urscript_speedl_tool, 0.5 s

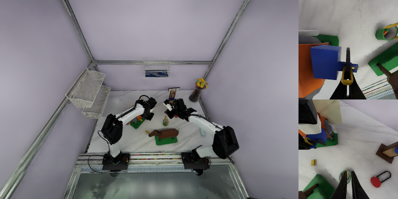R 158 734 463, -49 73 48, 70 1 71, 8. L -3 765 421, 10 98 18, 85 1 -52, 5. Camera 892, 1 77 63, 100 -1 0

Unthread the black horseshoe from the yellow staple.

speedl(in_tool([0.000, 0.000, 0.000, 0.00, 0.00, 0.00]), a=5) # right
rq_move(234) # right
speedl(in_tool([-0.004, -0.006, -0.002, -0.07, 0.32, 0.18]), a=5) # left
rq_move(255) # left
